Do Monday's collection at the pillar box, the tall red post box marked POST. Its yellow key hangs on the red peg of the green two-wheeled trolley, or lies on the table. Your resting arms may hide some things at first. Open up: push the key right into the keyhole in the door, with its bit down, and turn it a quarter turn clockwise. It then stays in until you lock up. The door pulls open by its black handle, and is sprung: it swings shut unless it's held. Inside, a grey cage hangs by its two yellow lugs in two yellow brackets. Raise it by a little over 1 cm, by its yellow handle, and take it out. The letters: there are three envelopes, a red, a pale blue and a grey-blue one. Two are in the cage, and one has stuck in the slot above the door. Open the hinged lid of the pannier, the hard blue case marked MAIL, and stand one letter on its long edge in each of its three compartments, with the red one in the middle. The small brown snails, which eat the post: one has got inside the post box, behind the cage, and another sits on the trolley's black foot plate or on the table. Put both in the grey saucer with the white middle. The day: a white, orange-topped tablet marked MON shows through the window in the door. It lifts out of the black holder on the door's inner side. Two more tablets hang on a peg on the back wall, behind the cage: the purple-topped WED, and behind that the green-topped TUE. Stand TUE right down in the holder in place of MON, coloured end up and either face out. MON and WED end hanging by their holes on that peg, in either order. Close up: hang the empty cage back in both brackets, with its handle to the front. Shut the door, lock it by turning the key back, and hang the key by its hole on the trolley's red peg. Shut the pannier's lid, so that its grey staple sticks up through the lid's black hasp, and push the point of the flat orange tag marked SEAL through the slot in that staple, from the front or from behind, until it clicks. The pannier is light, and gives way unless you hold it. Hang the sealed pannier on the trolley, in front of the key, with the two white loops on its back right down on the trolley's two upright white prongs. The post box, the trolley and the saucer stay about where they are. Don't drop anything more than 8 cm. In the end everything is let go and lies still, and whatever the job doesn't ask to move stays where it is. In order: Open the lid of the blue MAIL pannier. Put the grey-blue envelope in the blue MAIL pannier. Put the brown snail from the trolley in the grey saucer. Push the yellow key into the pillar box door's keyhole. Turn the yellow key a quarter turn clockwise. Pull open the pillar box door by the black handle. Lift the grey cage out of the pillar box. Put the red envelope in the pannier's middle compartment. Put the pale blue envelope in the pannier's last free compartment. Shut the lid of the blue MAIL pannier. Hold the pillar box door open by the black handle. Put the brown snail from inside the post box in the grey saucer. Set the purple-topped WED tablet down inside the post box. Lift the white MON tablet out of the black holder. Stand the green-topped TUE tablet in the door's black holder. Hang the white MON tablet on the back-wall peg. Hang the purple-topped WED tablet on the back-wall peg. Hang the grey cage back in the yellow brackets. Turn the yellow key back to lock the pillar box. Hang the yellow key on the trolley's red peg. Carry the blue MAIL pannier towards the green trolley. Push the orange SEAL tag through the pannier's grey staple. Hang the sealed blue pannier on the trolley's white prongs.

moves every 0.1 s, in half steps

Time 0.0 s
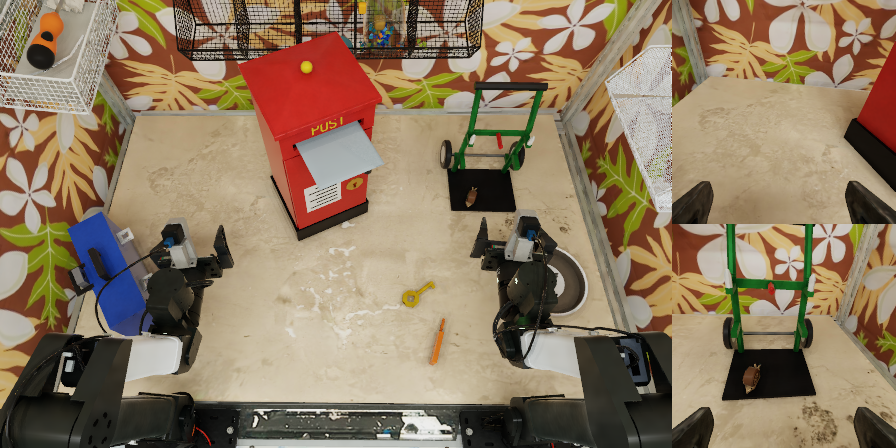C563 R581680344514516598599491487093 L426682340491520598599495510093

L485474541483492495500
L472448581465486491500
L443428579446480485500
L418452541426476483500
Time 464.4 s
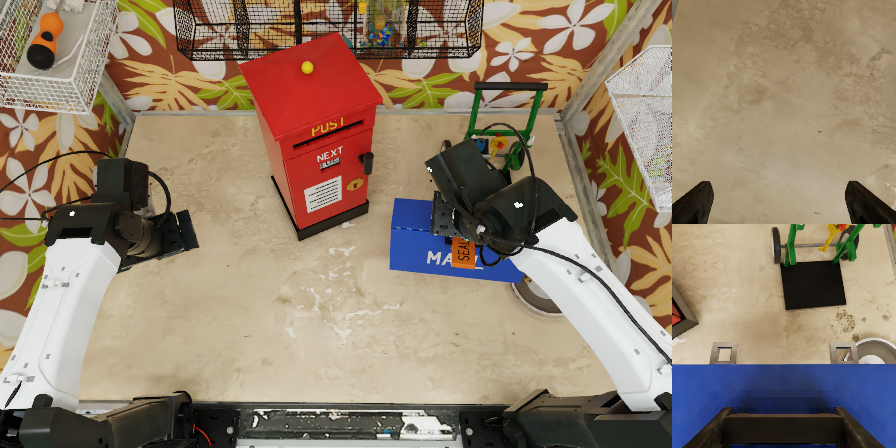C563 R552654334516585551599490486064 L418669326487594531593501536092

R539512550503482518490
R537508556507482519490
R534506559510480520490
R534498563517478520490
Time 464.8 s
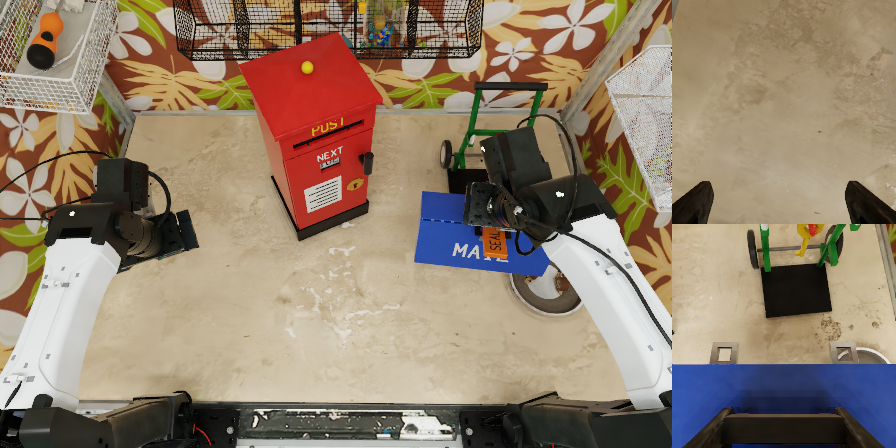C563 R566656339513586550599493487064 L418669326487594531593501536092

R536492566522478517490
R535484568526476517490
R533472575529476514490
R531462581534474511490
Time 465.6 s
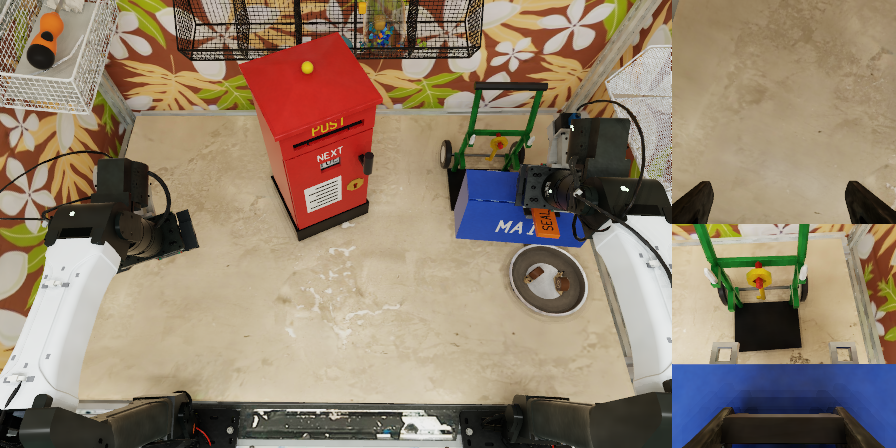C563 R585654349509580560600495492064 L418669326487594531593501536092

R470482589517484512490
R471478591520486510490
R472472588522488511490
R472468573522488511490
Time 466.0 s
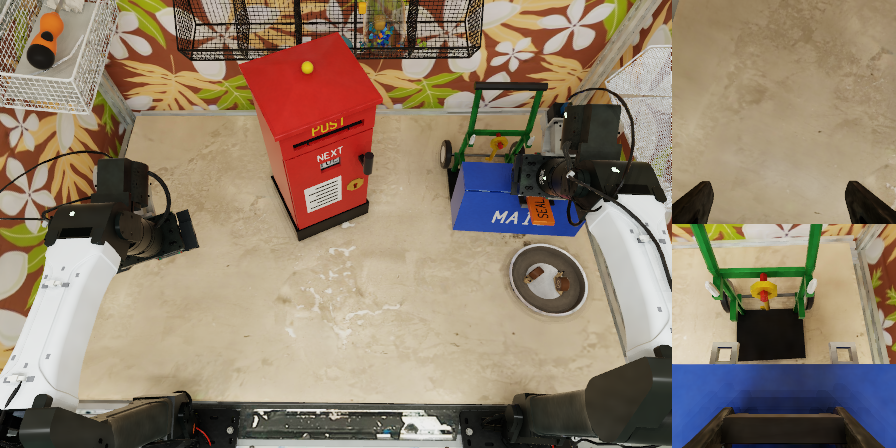C563 R585655356508580559600495493064 L418669326487594531593501536092

R474470567522488511490
R473472565520488510490
R473474565520488510490
R472476567517488512490
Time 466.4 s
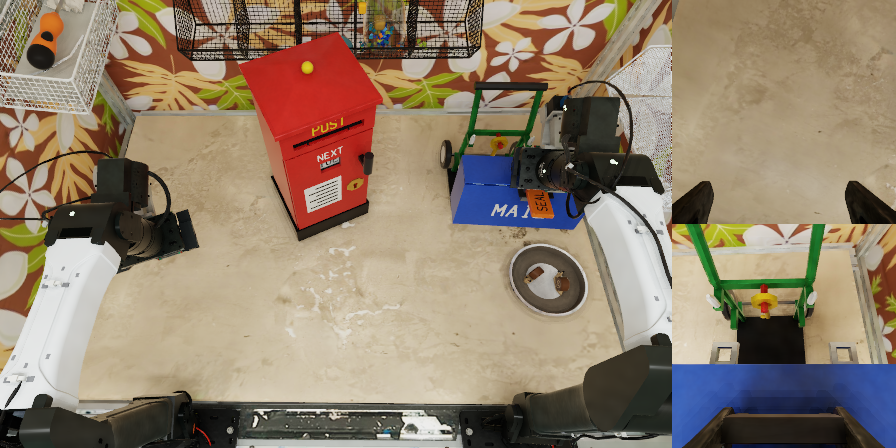C563 R585655359508580560600495494064 L418669326487594531593501536092

R472476567517488512490
R472476567517488512490
R474478557517488512490
R472480548517488512490
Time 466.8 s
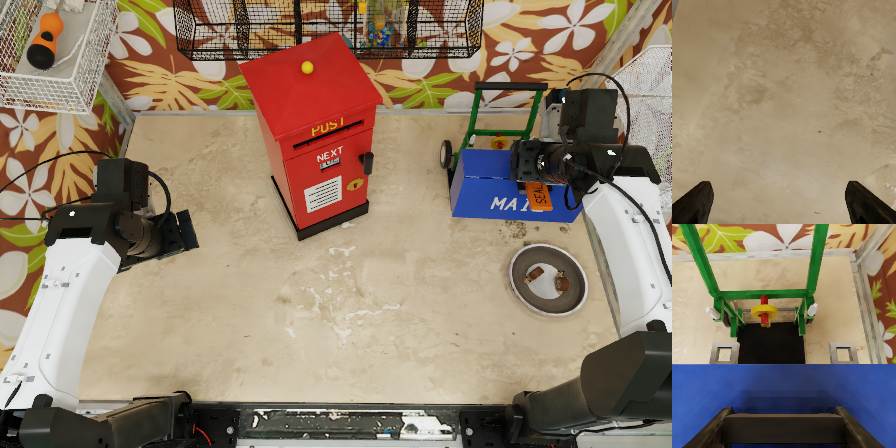C563 R585655362508579561600495494064 L418669326487594531593501536092

R471478543517488512490
R471478543518488510490
R473478544518488510490
R473480544517488512490
R473478544517488512490
R471478543517488512490
R471478545517488512490
R471478545517488512490
R471478543517488512490
R471478543517488512490
R471478543517488512490
R471478543517488512490
R471478545518488510490
R474478542516490509490
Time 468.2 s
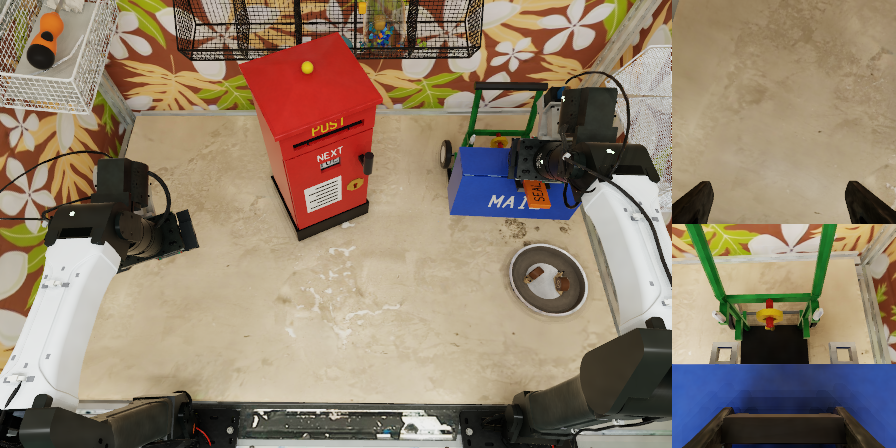C563 R584654363505579562600497495064 L418669326487594531593501536092

R482480536515492507490
R483482528513494506490
R484484524511494506490
R484484524511494506490
R484484524511494506490
R484484524511494506490
R484484524511494506490
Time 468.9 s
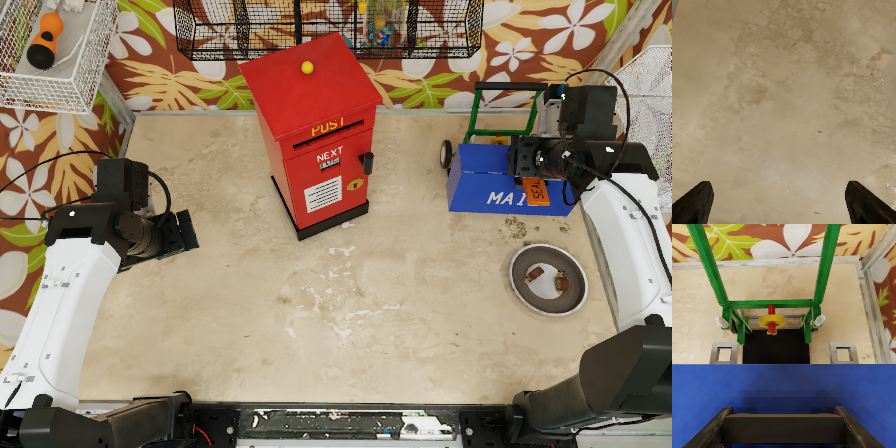C563 R584654364504578563600498496064 L418669326487594531593501536092

R484484524511494506490
R487484521511494506490
R489488515507496504490
R493492508
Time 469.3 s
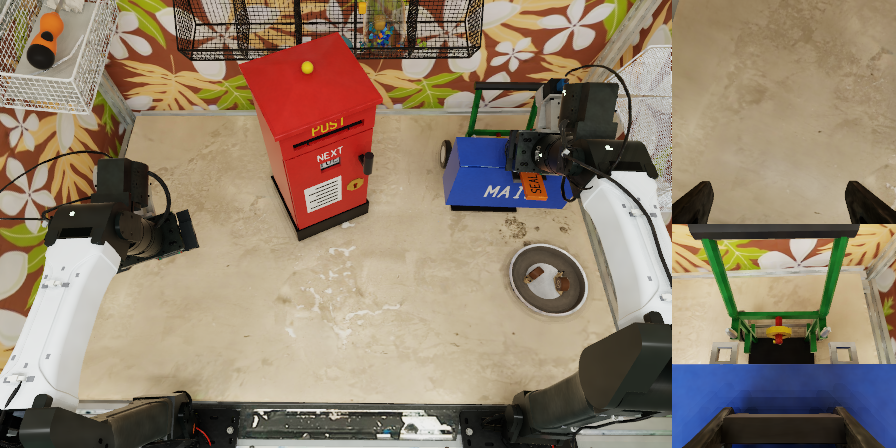C563 R582652367502576566600500498064 L418669326487594531593501536092

R496496505
R495500503
R497500501
hold
R496500511
R496500520
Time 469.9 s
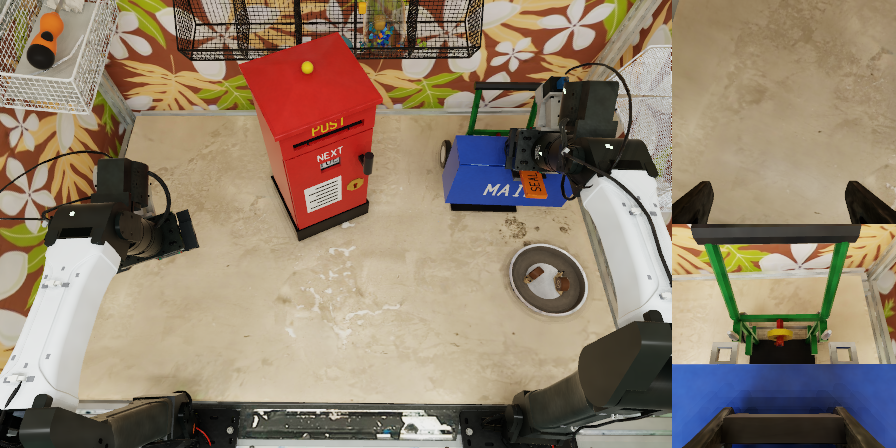C563 R582652368501575566600500498064 L418669326487594531593501536092

R494498525
R495500522
R495500517
R496500513
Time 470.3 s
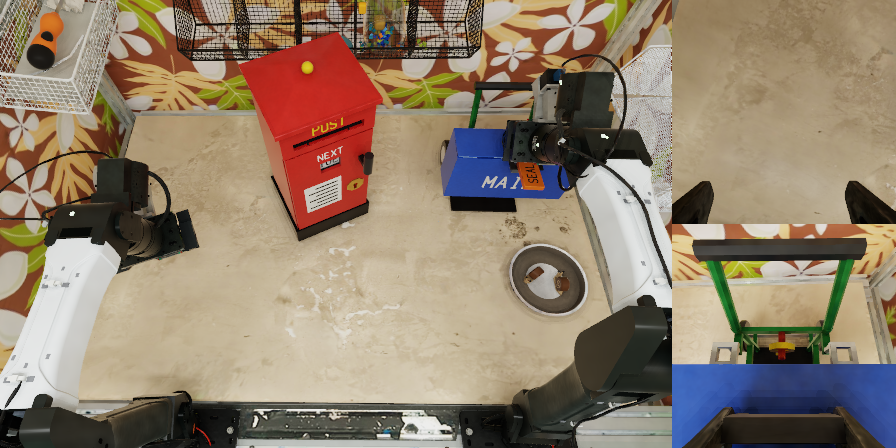C563 R582652372501575566600500498064 L418669326487594531593501536092

R495500515500498500490
R496502513
R497502510
R497502503
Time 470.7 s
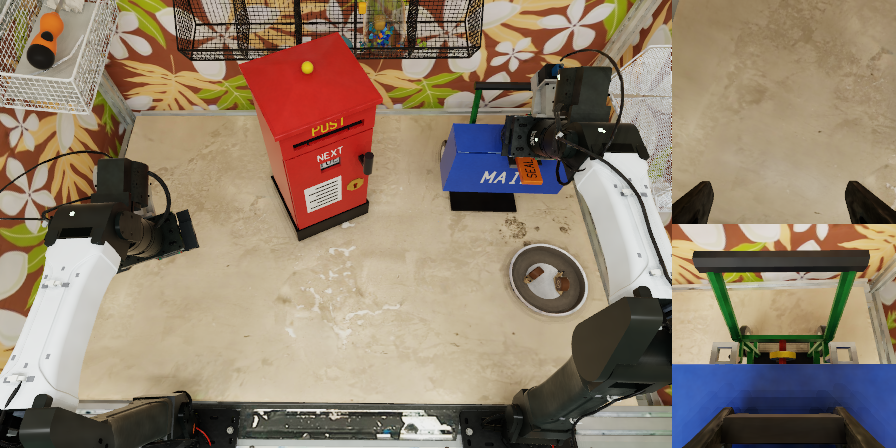C563 R582652375501574567600500499064 L418669326487594531593501536092

hold
R497502497
R497502497
R497502497
R497502497
R497502497
R497502497
R497502497
R499502497
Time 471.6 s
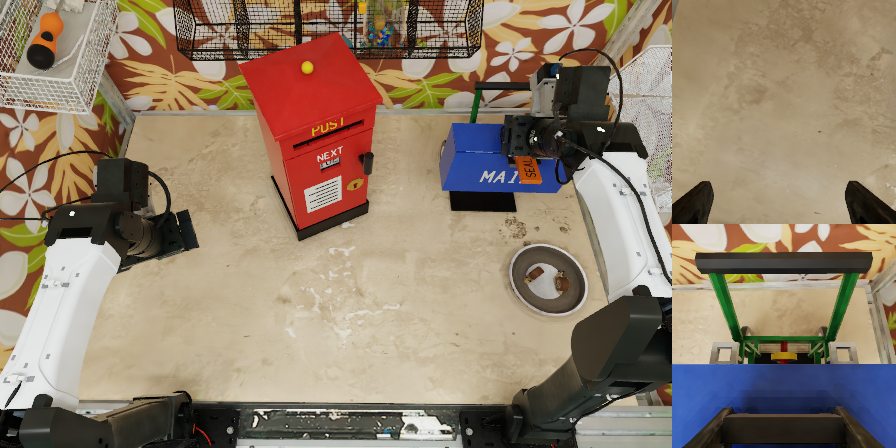C563 R581652375501574567600500499064 L418669326487594531593501536092

hold
hold
hold
hold
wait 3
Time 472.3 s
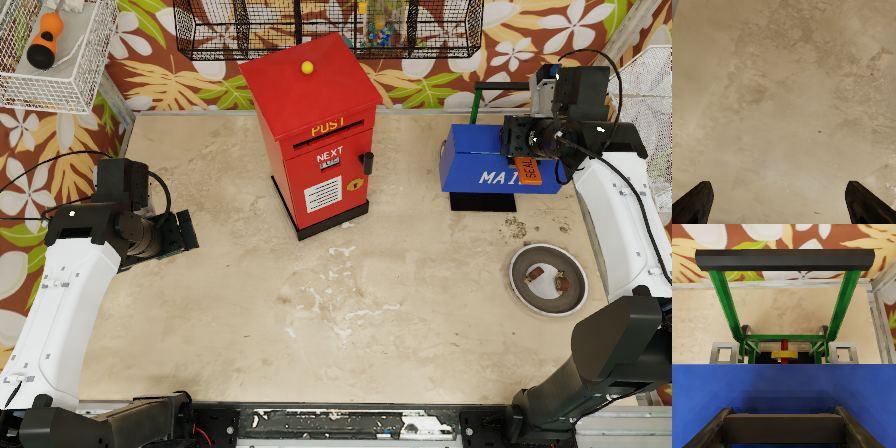C563 R581652374500575566600500499064 L418669326487594531593501536092

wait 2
R501504498500502500490
R503510499498504499490
R503516499
R501522498
R501524498
R501530498
R503530499
R504526501
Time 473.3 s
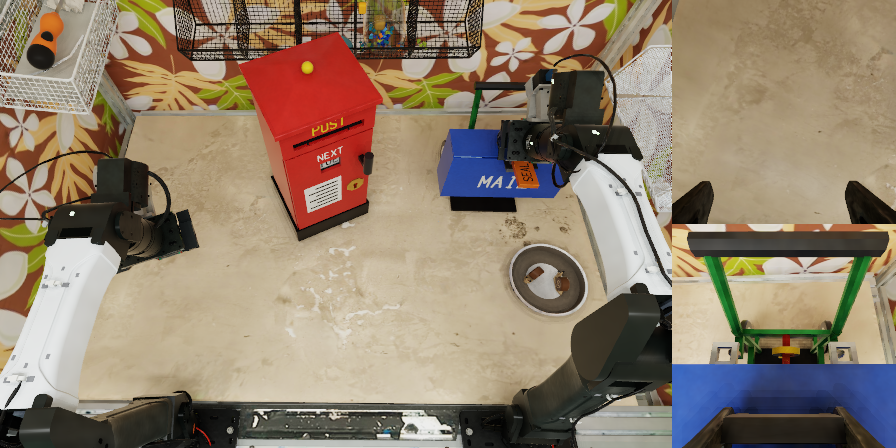C563 R581655374500576565600500500064 L418669326487594531593501536092

R504524501
R504522501
R503522499
R503522497
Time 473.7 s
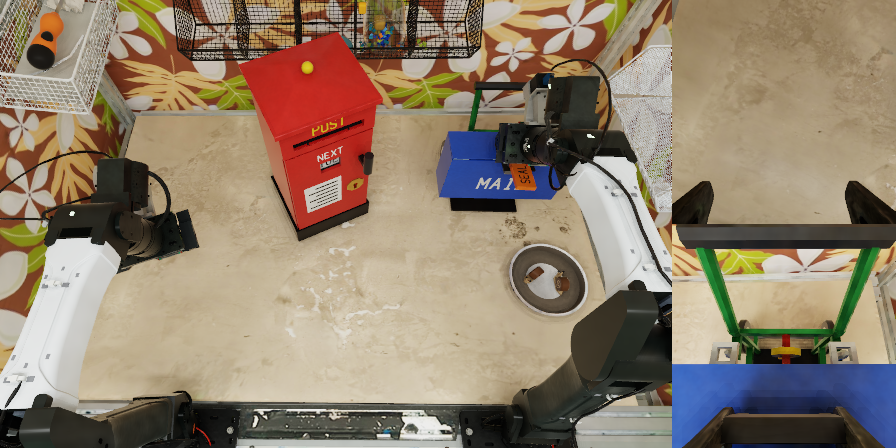C563 R581657375500576565600500500064 L418669326487594531593501536092

R503524497
R502522494
R502520494
R502522494
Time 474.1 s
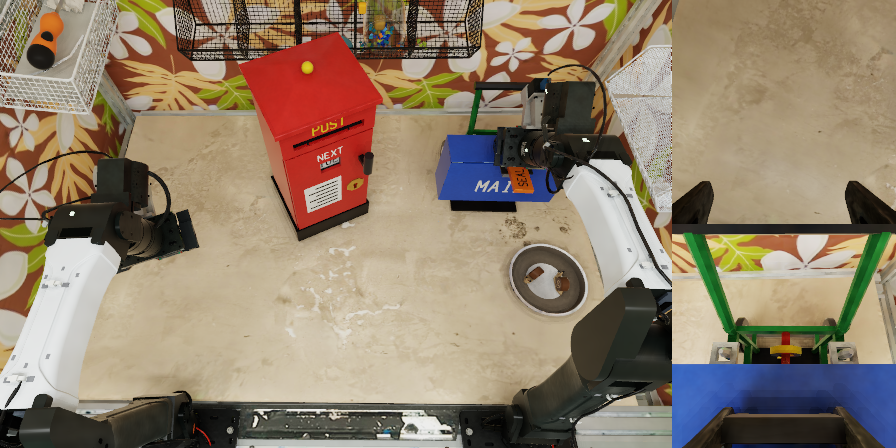C563 R581660375500576565600500499064 L418669326487594531593501536092

R502518494
R502512494
R502508492
R502508492
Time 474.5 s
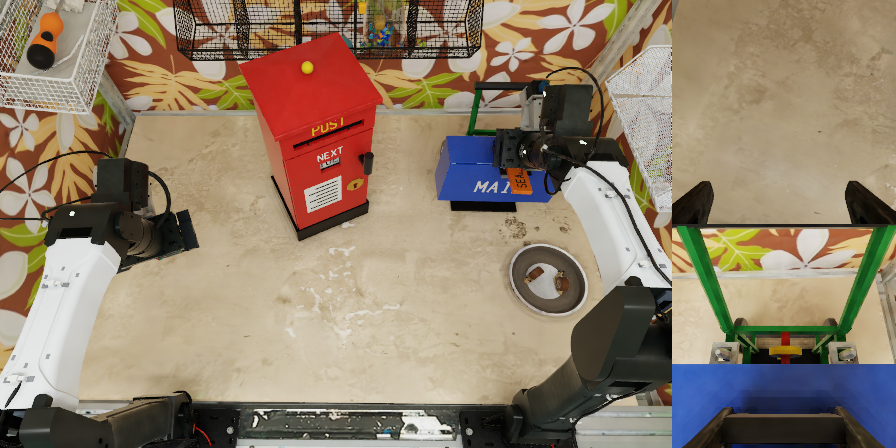C563 R581661375500575566600500499064 L418669326487594531593501536092

R502508492
R501508490
R503508490
R503508490
R501508490
R501508490
R503508490
R501508490
R501508490
R501508490
R501508490
R501508490
R501508490
R501508490
R501508492
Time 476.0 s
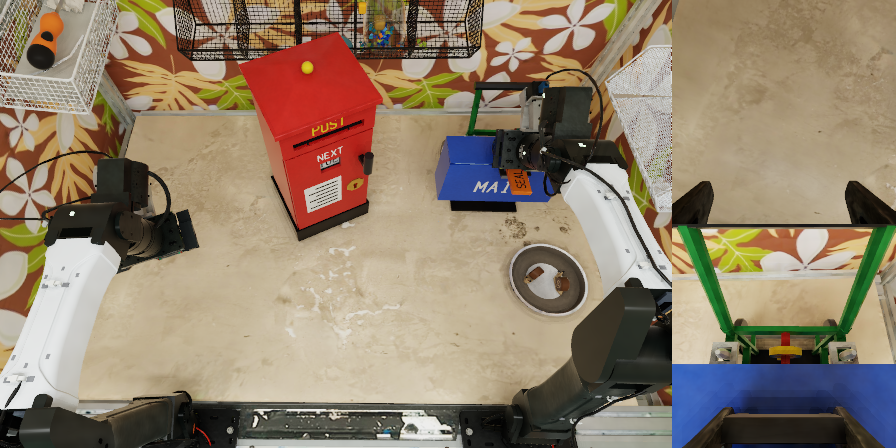C563 R581661375501575567600500499064 L418669326487594531593501536092

R502506492
R502506492
R502506492
R502506492
R502506492
R502506492
R502506492
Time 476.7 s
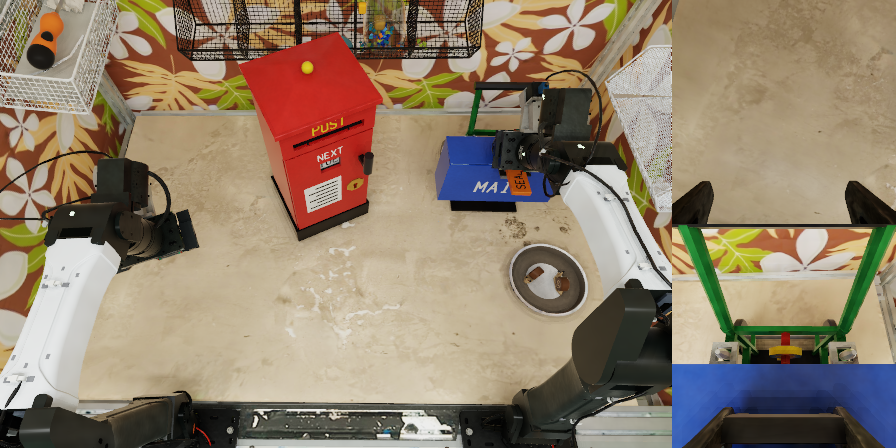C563 R581662375501574567600500499064 L418669326487594531593501536092

R501506490502502501490
R501508490506502500490
R502510488510502501490
R501510492513502500490
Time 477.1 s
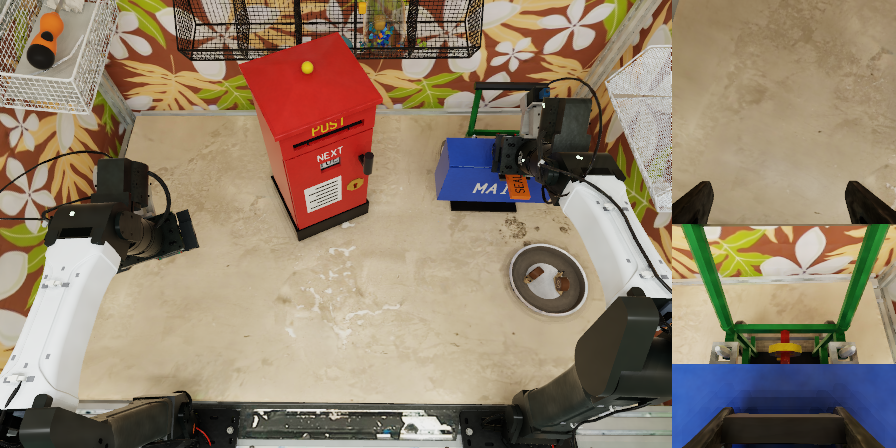C563 R581662374501571571600500499064 L418669326487594531593501536092

R502508494508502501490
R501504496
R501504498500502500522
R501502496500502500522
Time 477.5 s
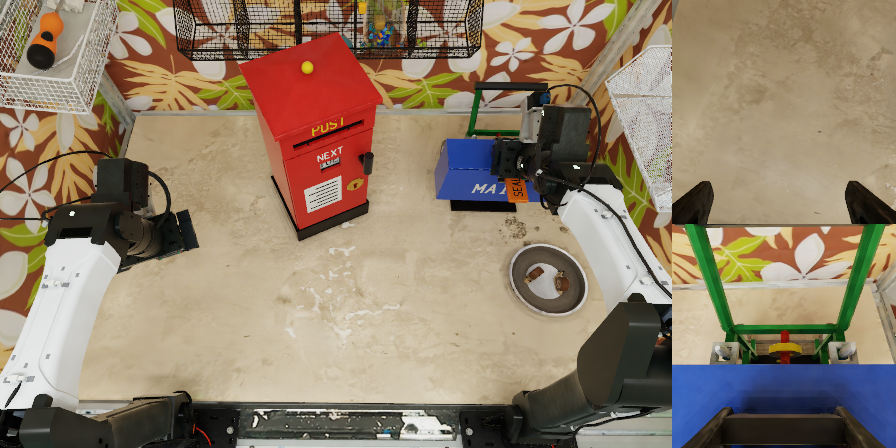C563 R581662373501568573600500498074 L418669326487594531593501536092

R501502496498502499520
R501512496
R501522496492500499500
R501526496492500499500
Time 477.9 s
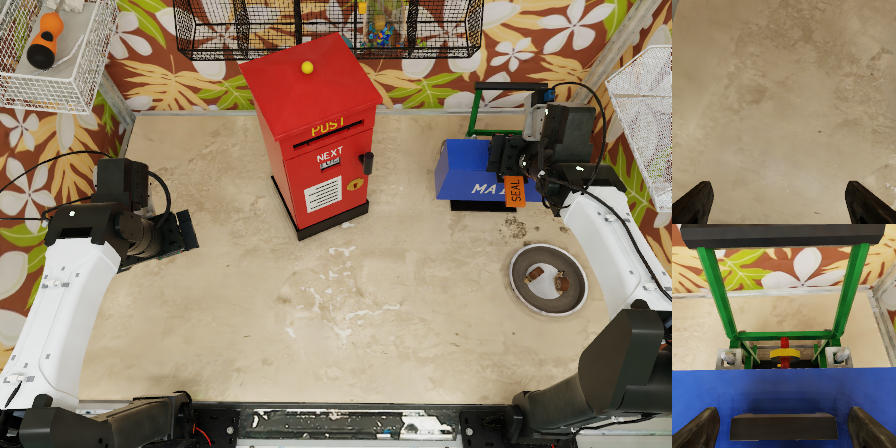C563 R581660374501566575600501497084 L418669326487594531593501536092

R501526496492498498500
R501526496492498498500
R500500466490498497500
R500472435490498497500
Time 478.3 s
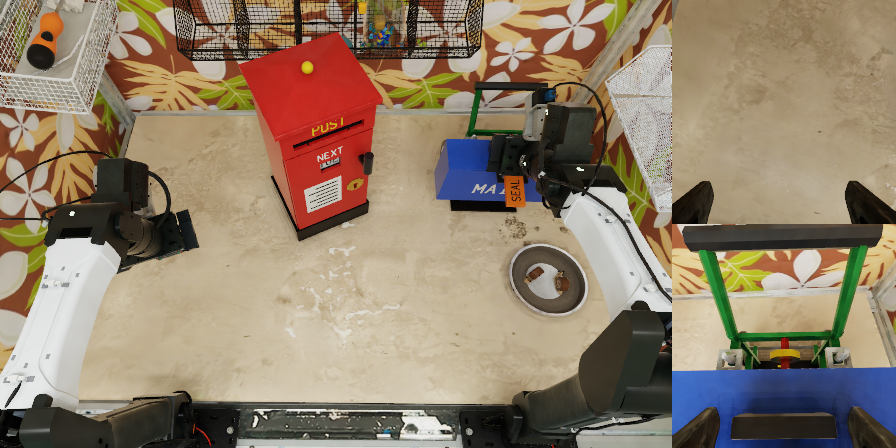C563 R581658372501565576600501497084 L418669326487594531593501536092

R499448410490498499500
R499442397488498498500
R501482425484498499500
R501522456478498497500
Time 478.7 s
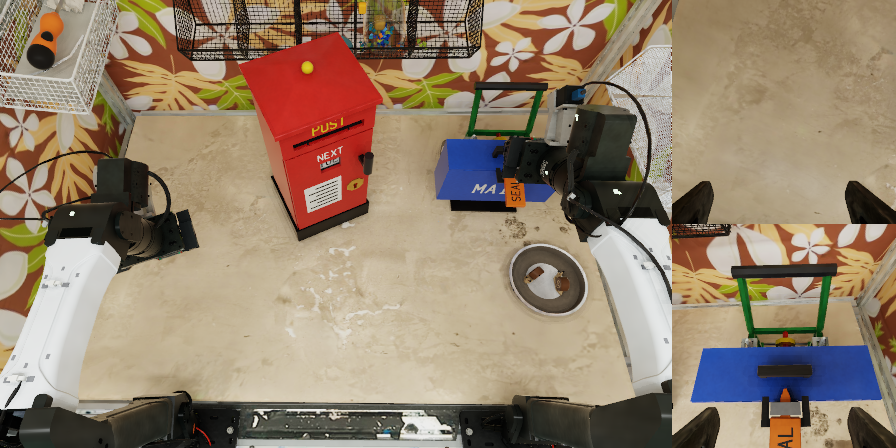C563 R580643360501561579600501497084 L418669326487594531593501536092

R502546482475498498500
R503550490478498497500
R503542497482498498500
R503540499484498499500
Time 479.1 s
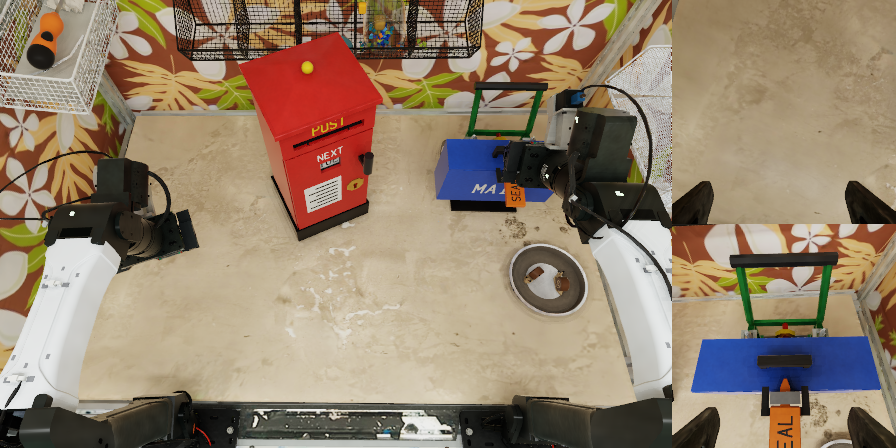C563 R580644359501563578600501497084 L418669326487594531593501536092

R503540499484498497500
R503538499484498497500
R503540499484498497500
R503540499484498499500
R503540499484498497500
R503540499484498497500
R503538499484498497500
R503540499484498499500
R503540499484498497500
R503538499484498497500
R503540499484498497500
R503540499484498497500
R503540499484498499500
R503540499484498499500
R503538499484498497500
R503540499484498497500
R503538499484498497500
R503540499484498499500
R503540499484498497500
R503538499484498497500
R503540499484498497500
R503540499484498499500
R503540499484498499500
R503540499484498497500
R503540499484498497500
R503540499484498497500
R503540499484498499500
R503538499484498499500
R503536499484498497500
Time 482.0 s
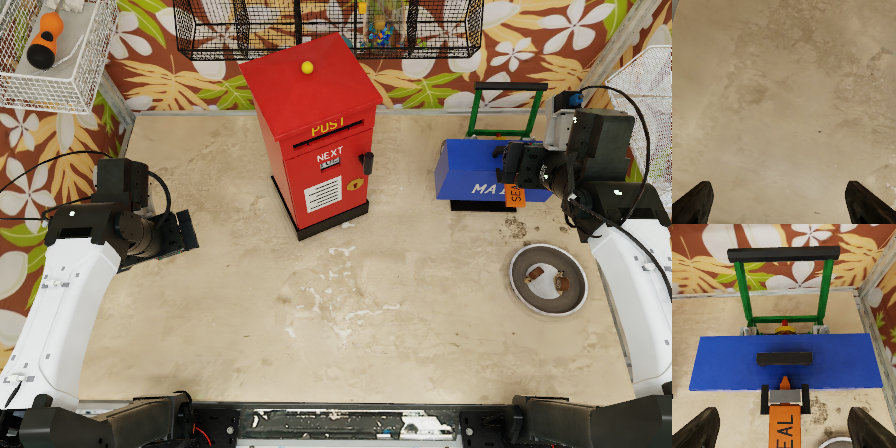C563 R580645359501564576600501497084 L418669326487594531593501536092

done
